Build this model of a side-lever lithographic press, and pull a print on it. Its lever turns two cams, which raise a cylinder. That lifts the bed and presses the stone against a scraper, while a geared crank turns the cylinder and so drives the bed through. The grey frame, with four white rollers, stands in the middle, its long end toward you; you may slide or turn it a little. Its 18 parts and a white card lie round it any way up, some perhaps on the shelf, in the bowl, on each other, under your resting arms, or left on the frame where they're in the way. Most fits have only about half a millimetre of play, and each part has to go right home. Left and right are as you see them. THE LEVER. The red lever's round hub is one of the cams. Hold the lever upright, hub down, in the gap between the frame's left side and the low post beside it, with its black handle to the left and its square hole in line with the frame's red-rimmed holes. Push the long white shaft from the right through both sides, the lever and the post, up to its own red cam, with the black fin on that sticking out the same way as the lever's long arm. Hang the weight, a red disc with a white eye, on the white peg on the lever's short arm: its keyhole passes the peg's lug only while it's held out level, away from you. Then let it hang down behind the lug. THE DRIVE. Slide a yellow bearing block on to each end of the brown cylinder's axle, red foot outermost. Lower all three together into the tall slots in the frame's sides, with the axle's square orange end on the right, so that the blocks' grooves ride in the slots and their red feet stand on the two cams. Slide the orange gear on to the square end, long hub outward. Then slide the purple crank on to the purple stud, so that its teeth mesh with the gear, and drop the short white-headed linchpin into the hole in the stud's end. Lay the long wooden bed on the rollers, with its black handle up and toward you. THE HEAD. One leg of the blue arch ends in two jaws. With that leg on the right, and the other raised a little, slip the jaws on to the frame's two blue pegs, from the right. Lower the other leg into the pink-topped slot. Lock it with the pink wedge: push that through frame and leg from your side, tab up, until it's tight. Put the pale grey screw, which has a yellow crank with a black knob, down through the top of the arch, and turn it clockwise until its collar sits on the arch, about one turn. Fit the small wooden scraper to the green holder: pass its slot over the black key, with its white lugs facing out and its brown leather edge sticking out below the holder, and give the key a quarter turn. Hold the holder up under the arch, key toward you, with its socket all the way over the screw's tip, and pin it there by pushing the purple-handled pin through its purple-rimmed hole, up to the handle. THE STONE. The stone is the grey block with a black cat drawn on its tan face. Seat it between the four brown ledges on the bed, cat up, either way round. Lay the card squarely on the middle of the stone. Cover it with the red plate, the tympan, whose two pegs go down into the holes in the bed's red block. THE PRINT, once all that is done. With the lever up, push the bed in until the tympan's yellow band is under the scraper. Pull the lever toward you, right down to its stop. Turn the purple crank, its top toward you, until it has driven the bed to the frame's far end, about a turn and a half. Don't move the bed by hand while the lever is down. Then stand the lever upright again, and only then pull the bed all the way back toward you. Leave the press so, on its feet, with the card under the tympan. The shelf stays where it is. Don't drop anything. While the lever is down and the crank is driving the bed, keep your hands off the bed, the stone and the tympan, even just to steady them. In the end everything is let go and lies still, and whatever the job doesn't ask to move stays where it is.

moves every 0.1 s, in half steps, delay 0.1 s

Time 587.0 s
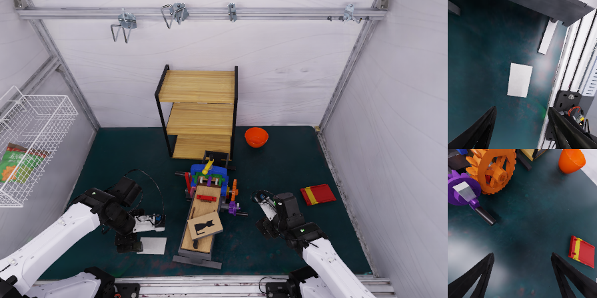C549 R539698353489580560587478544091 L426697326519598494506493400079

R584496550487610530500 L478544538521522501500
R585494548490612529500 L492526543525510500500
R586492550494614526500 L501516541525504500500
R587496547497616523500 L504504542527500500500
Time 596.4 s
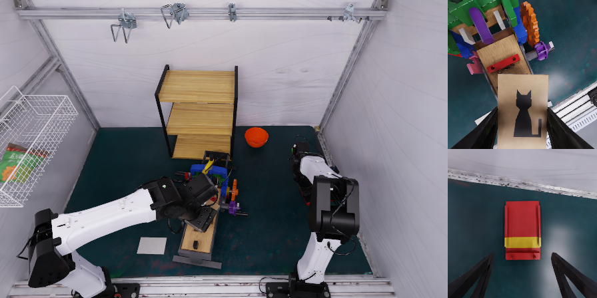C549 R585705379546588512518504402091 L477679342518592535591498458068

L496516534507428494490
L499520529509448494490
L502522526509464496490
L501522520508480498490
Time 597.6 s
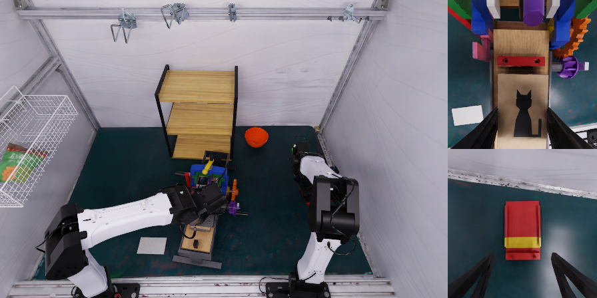C549 R585705379546588512518504402091 L477687345509591540599497484068

L496498507
L495498505
L495500503
L494500501
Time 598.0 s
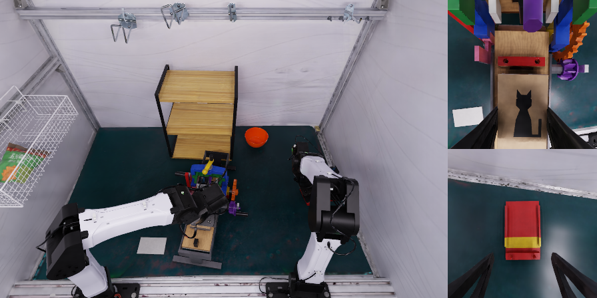C549 R585705379546588512518504402091 L477687346508591541599498484068

L496500501
hold
hold
hold
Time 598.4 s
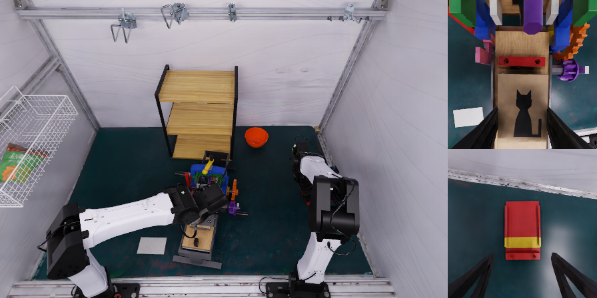C549 R585705379546588512518504402091 L477687346508591542599499484068

hold
hold
hold
hold
hold
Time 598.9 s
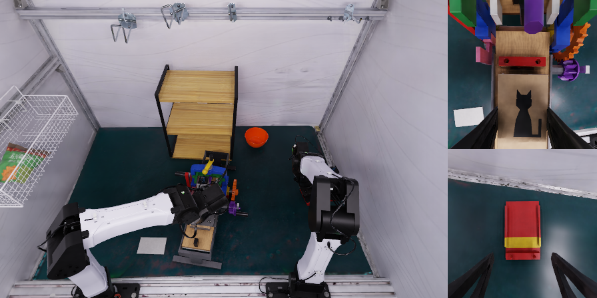C549 R585705379546588512518504402091 L477687346508591542599499484068

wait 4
L501500506
L501500512
L499502515
L499502513
L498502509
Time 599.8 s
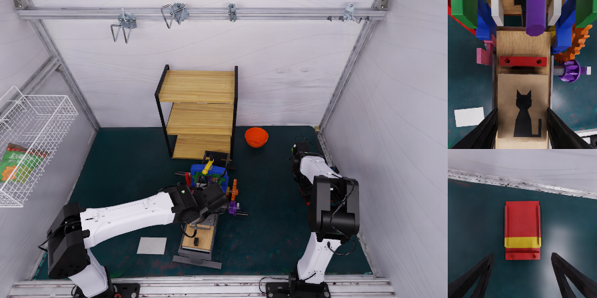C549 R585705379545588512518504402091 L477687347507591541599499485068

L501502504
L501502504
L501502504
L501502504
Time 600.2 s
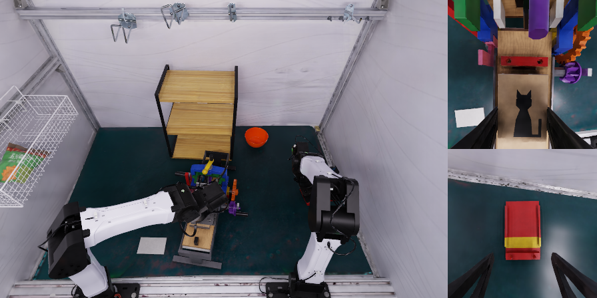C549 R585705379545588512518504402091 L477687347507591542599499485068

L501502504
hold
hold
hold
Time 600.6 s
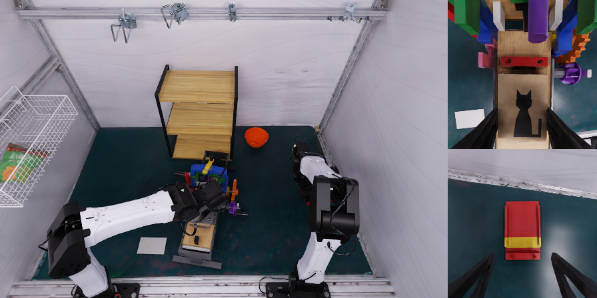C549 R585705379546588512518504402091 L477687348507591542599499484068

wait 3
L500502492
L499500486
L497500480
L496500474
L495500470
